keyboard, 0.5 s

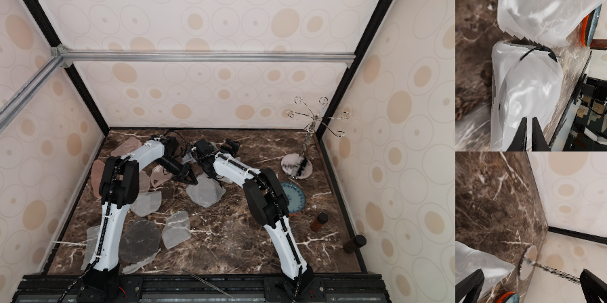R 46 766 606, 56 45 70, 28 -89 36, 98. L -126 846 507, 72 63 -29, 56 -78 -28, 8. Camera 893, 1 78 63, 100 -2 0

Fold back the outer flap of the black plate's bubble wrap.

R> d2 f12 w2
